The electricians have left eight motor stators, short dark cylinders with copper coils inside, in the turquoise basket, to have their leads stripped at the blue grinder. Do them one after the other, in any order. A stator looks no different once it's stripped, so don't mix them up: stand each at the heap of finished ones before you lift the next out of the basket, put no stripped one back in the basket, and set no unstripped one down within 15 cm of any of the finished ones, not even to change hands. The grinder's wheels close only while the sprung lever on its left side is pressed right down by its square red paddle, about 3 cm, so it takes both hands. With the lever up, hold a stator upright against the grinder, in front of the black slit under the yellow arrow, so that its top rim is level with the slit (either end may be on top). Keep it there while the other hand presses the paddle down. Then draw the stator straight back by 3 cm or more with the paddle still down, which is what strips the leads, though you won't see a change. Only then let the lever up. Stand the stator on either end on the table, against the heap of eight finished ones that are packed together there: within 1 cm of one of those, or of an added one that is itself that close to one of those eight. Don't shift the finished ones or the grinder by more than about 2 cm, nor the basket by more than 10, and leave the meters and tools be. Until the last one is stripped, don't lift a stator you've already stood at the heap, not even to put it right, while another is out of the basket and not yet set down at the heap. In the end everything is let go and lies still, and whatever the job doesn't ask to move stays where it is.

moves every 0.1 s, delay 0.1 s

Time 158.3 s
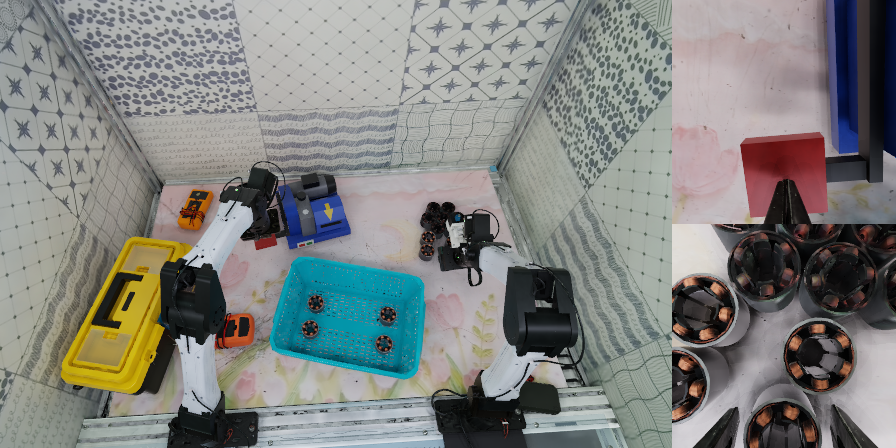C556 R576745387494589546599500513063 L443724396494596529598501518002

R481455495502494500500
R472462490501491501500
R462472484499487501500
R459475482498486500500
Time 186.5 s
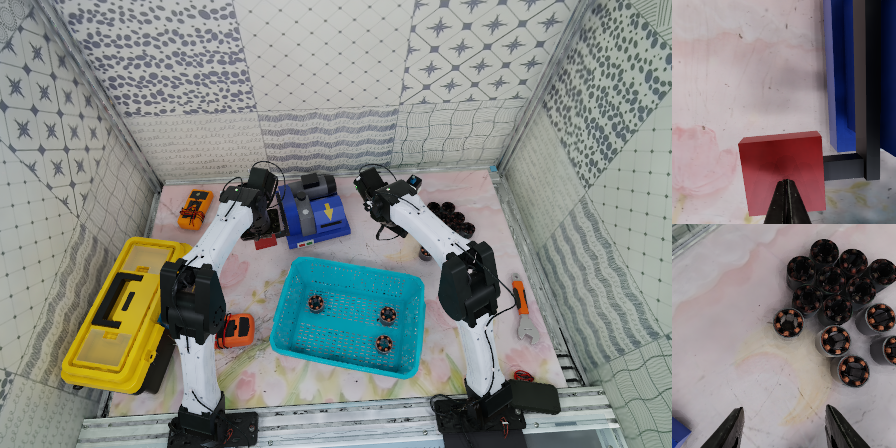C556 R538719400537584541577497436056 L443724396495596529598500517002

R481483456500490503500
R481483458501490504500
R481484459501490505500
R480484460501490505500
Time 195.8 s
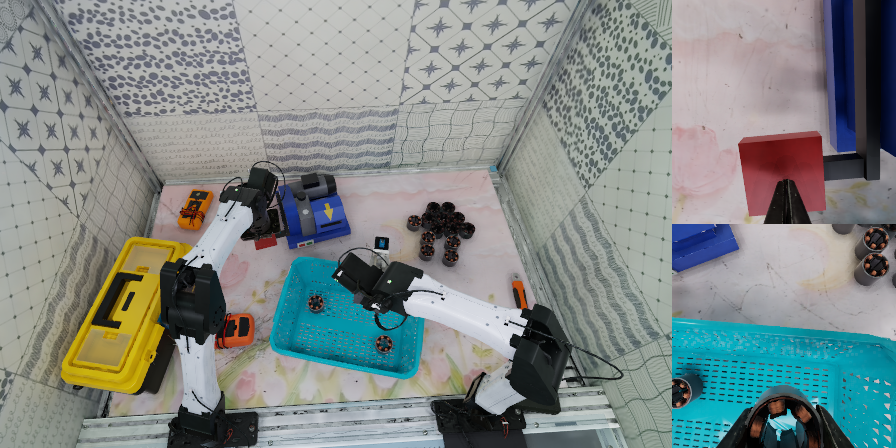C556 R517712351506586551599500488042 L443724396495596529598500517002

R484472529498490498490
R483476532499489498490
R483483535499489498490
R483488537499489499490
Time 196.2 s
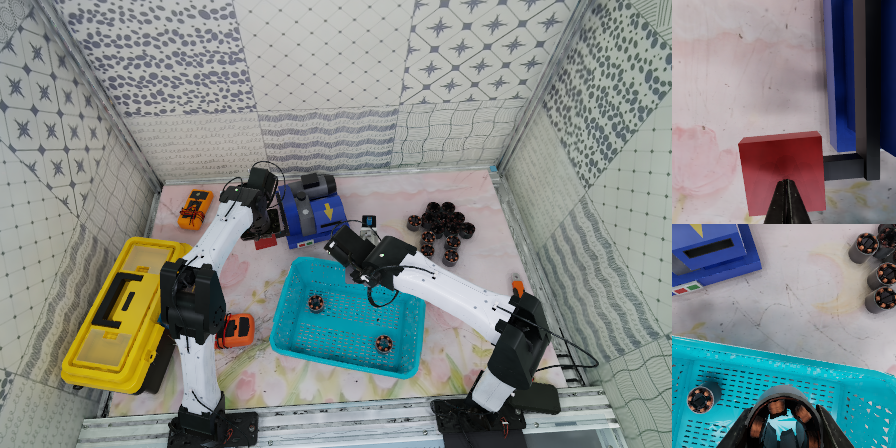C556 R511706361504587550600497496042 L443724396495596529598500517002

R482493538500489499490
R482496539500488500490
R480500538501488500490
R478503538501488502490
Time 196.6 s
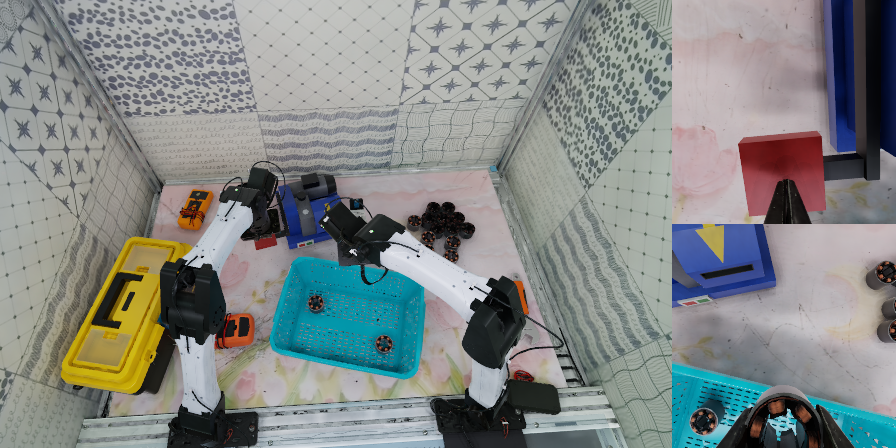C556 R507707372503588547600494505042 L443724396495596529598500517002

R476508537502488502490
R476510537502489503490
R475514534503489503490
R475516532504489504490
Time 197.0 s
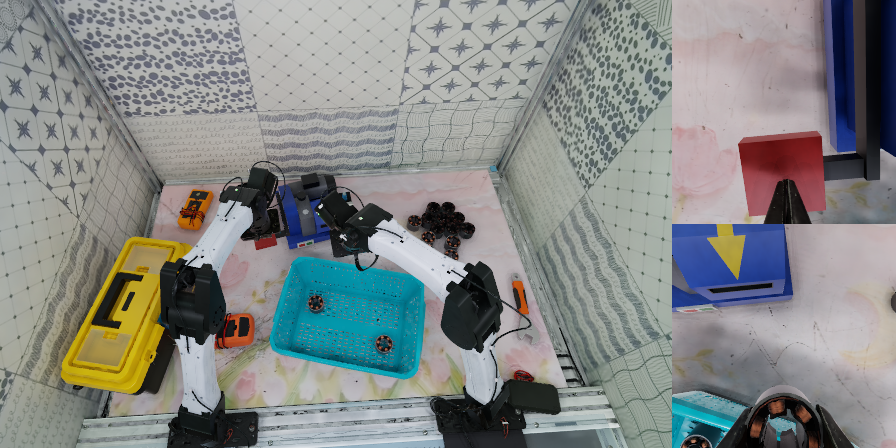C556 R503715382500590543599493515042 L443724396495596529598500517002

R477516527504491505490
R479513525505492505490
R480509522505494505490
R483501518506496505490
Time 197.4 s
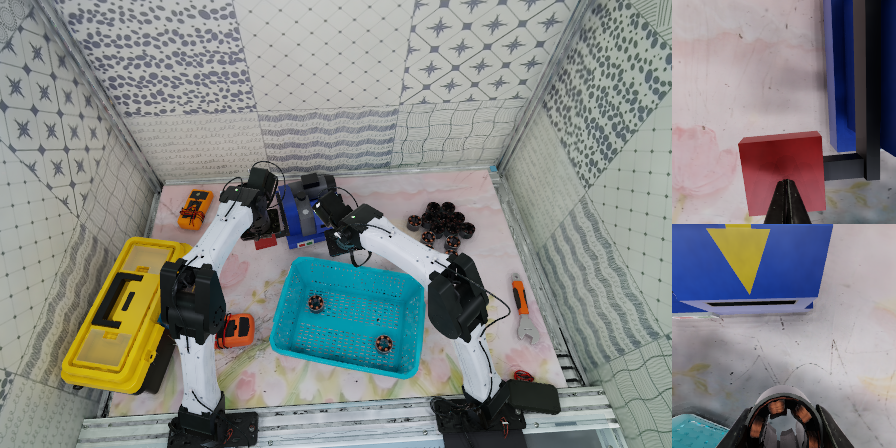C556 R499724387497591542597493523042 L443724396495596529598500517002

R486500516505498505490
R488499515505499504490
R490500515505499504490
R490501514504499504490
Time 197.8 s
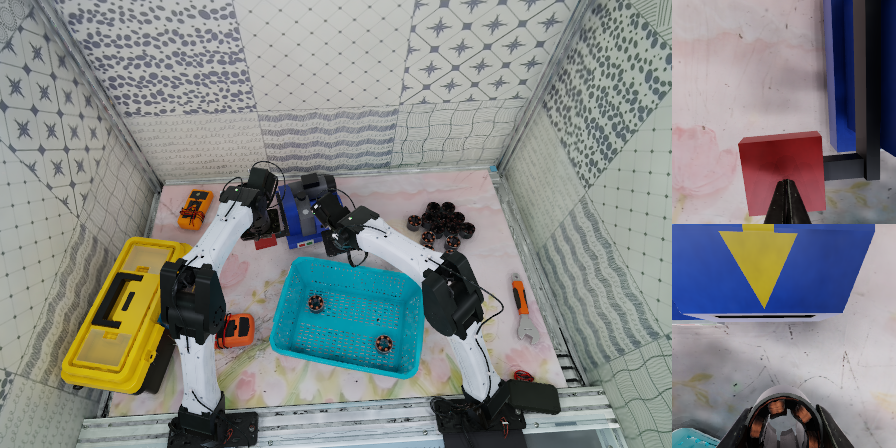C556 R497728389495591542597494525042 L443724396495596529598500517002

R491500514504499504490
R491500513504499504490
R491501512504500503490
R492500512504500503490
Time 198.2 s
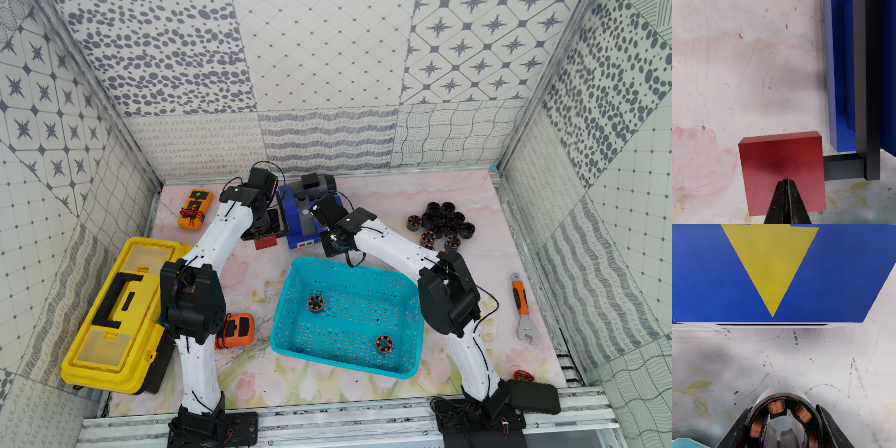C556 R496730391494590542596494526042 L443724396495596529598500517002

R492498511504500503490
R493495510504500503490
R493493509504500503490
R494493509504500503490
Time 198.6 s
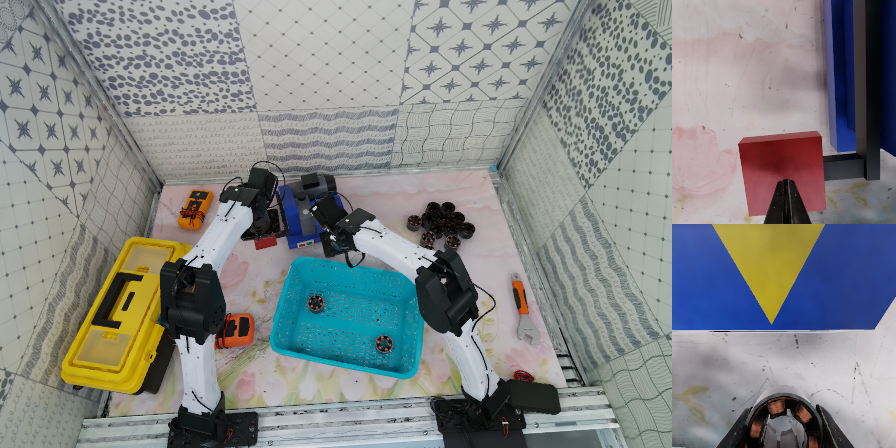C556 R496732391494590542597494526042 L443724396495596529598500517002

R494492509504500503490
R494493509504500503490
R494493507503500503490
R495494506503500502490
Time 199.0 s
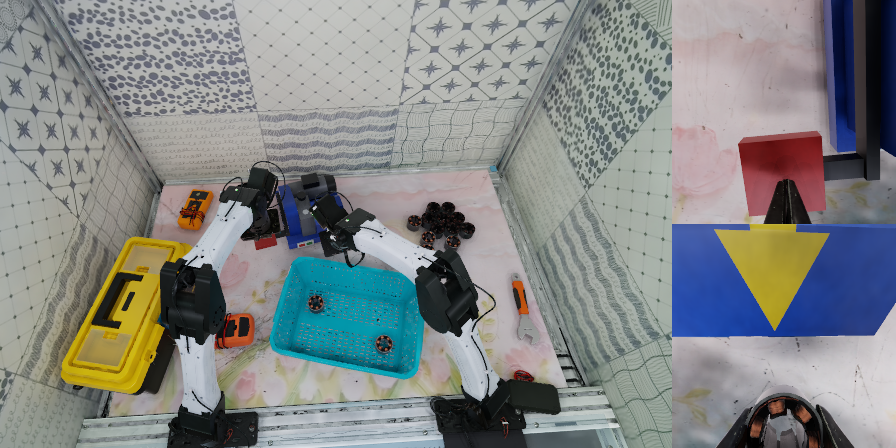C556 R495731392493590544597495525042 L443724396495596529598500517002

R496495505
R497495504
R499496502
hold
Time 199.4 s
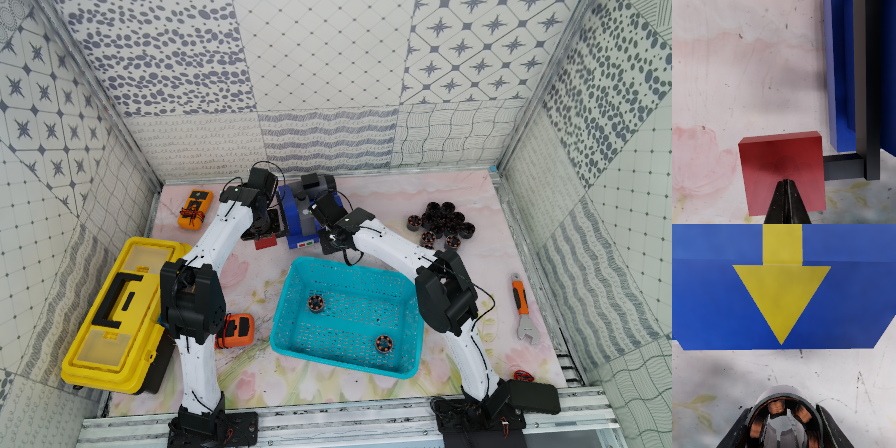C556 R494730394492589545597496525042 L443724396495596529598500517002

hold
hold
R500500505504500500490
R499500511508499500490
R498501515509500501490
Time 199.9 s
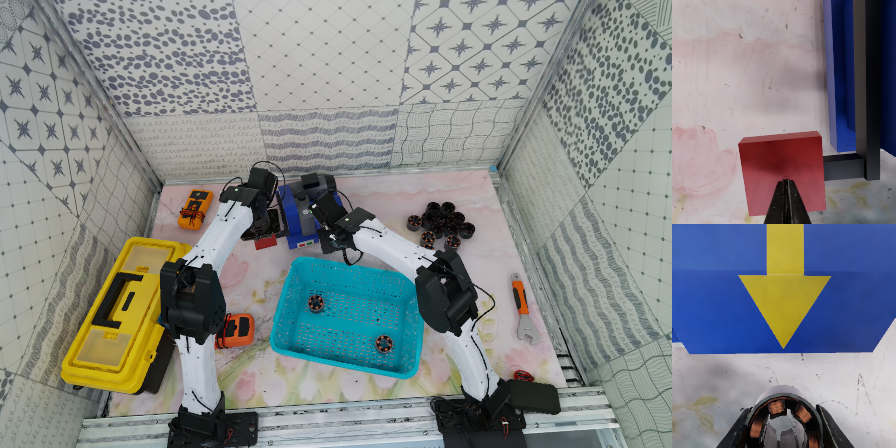C556 R493730394491588547597496526042 L443724396495596529598500517002

R499502516509500502490
R499500517509501503490
R499501516509501503490
R501501511506501502490
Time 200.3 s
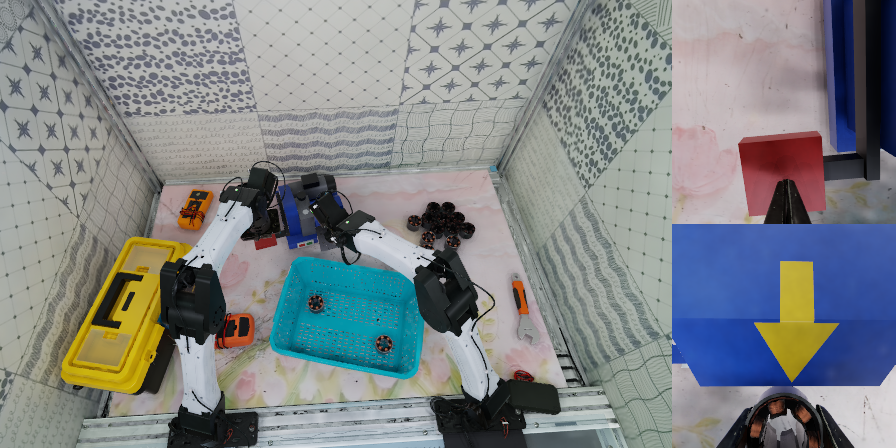C556 R491730399487584553596498526042 L443724396495596529598500517002

R501501506504501501490 L500501500
R502501503
R501502501502500500490
R501502500 L500506500
R502501500 L500511500
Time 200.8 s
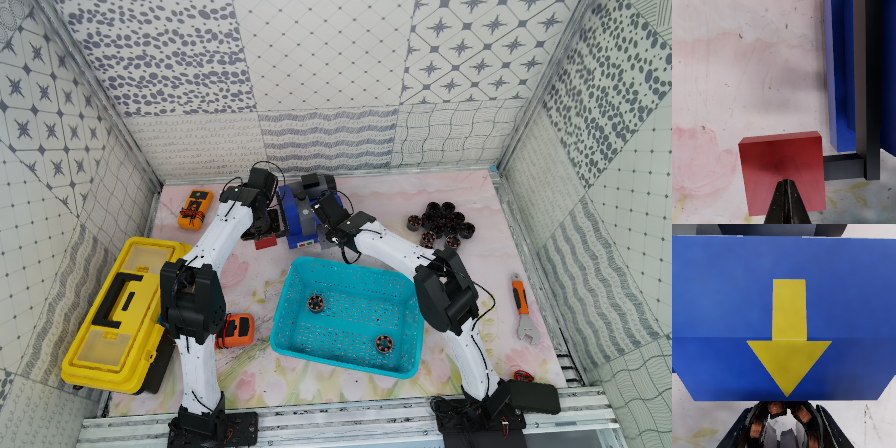C556 R491730400487583555596498526042 L443724396495596529598500517002

R502501500501501499490 L500521500
R502499500 L500528501
R502499500 L501531502
R503499500 L501533502
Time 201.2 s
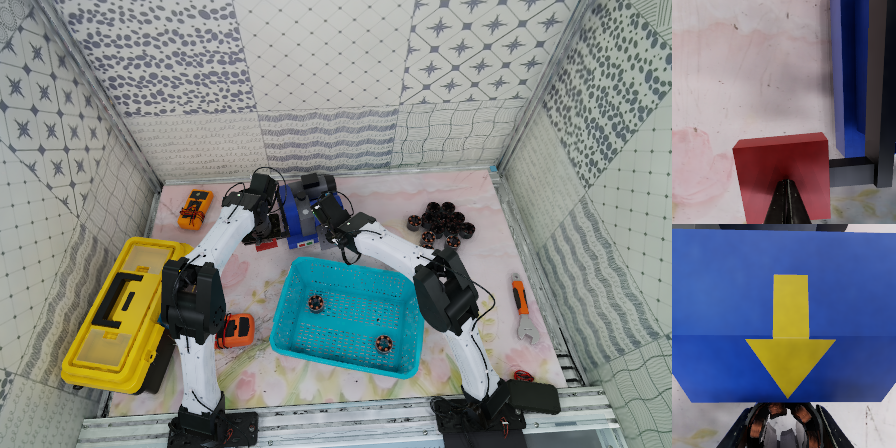C556 R491731400486582555596498526042 L443729396494596528598501517002

R503499500 L500526502
R503499500 L501526501
R503499500 L501527500
R503499500 L501529500
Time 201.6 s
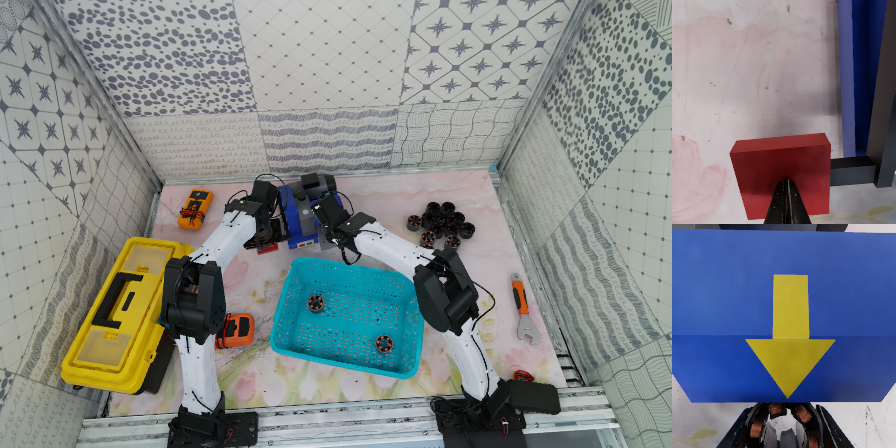C556 R491731400487582555596498526042 L443734396494595530598501518002

R503499500 L501527500
R502499500 L501530500497501500500
L501533499496501500500
R498497499 L501536499496501500500
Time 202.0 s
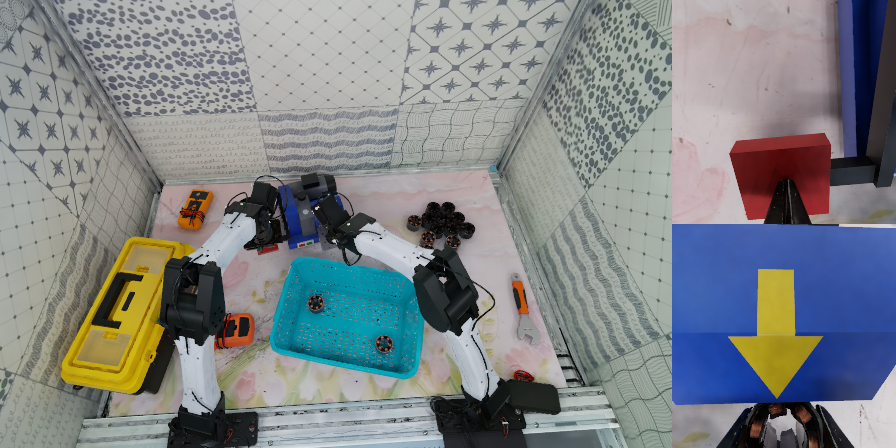C556 R493731400489582556597496525042 L443735396494595531598500518002

R497498499 L501539499496501500500
R497498499 L501542499496501500500
R498498499 L501543499496501500500
R498498500 L501543499495500500500
